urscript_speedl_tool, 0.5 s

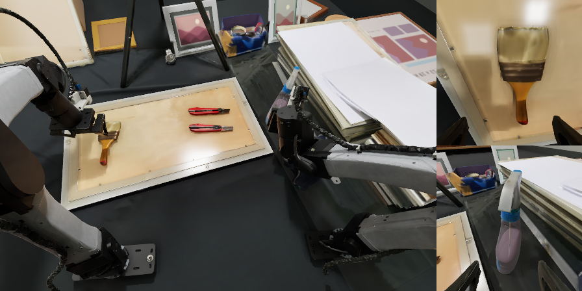R 236 480 397, 19 32 93, 98 -2 -19, 64. L -374 536 326, -1 100 8, 100 1 9, 93. Camera 635, 4 88 48, 100 -5 0

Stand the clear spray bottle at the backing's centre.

speedl(in_tool([0.000, 0.000, 0.000, 0.00, 0.00, 0.00]), a=5) # right
rq_move(76) # right
speedl(in_tool([-0.013, -0.006, -0.018, 0.00, 0.06, 0.00]), a=5) # left
rq_move(0) # left
